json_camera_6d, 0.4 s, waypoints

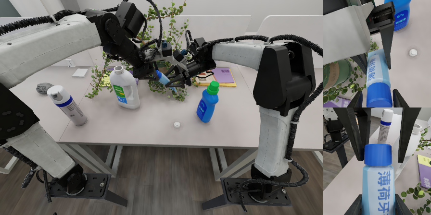R 20 -110 556, -91 39 14, -27 -82 51, 41. L -21 -128 508, 57 30 76, 4 92 -39, 40. Camera 548, -1 -64 -77
{"right": {"position": [0.020, -0.110, 0.556], "rotation": [-0.309, -0.427, -0.850, -0.270, -0.818, 0.509], "gripper": 0.041}, "left": {"position": [-0.021, -0.128, 0.508], "rotation": [0.821, -0.255, -0.511, 0.041, 0.919, -0.392], "gripper": 0.040}}

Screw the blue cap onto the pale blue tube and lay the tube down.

{"right": {"position": [0.020, -0.109, 0.557], "rotation": [-0.313, -0.430, -0.847, -0.273, -0.813, 0.514], "gripper": 0.000}, "left": {"position": [-0.023, -0.125, 0.508], "rotation": [0.829, -0.167, -0.534, -0.034, 0.937, -0.347], "gripper": 0.056}}
